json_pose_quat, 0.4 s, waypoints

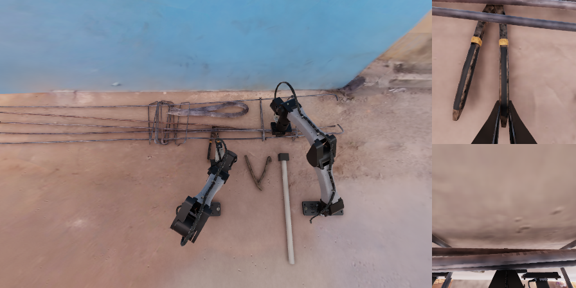R 386 -114 24, -29 -2 -96, 0 -100 1, 0. L 258 208 30, 49 2 -87, 8 -100 2, 14. Camera 70 229 1076, 25 0 -97, -1 -100 0
{"right": {"position": [0.386, -0.114, 0.024], "rotation": [0.008, 0.989, 0.001, -0.148], "gripper": 0.000}, "left": {"position": [0.258, 0.208, 0.030], "rotation": [0.000, -0.966, -0.042, -0.256], "gripper": 0.014}}

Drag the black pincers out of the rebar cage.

{"right": {"position": [0.410, -0.110, 0.018], "rotation": [0.006, 0.996, 0.002, -0.092]}, "left": {"position": [0.168, 0.209, 0.030], "rotation": [0.011, -0.976, -0.042, -0.213], "gripper": 0.000}}
